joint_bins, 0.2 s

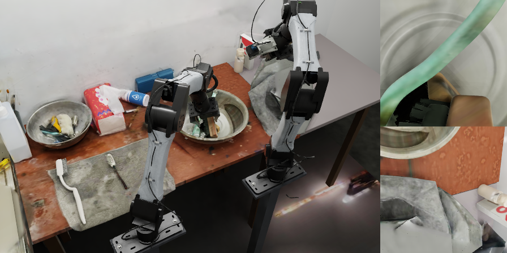R joints -32 78 98 -86 -17 -117, 253 -330 309, 48 5 -87, 87 -4 48, 21. L joints -47 125 100 -50 10 -26, 301 -140 55, 3 -29 -96, -39 -88 26, 62. Camera -526 374 1007, 62 -33 -71, -47 -88 0

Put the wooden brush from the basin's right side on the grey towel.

128 128 128 128 128 128 58 128 128 128 128 128 128 176
